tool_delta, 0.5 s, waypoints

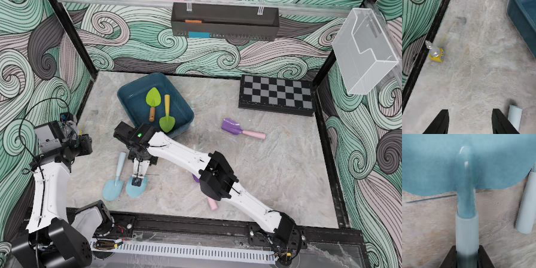R -215 824 358, -21 97 12, -97 -23 12, 21. L -425 739 393, -12 75 65, 98 0 19, 45. Camera 893, 1 87 50, 100 -1 0

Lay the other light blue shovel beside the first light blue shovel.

R503503544499502492479 L500500500500500500501
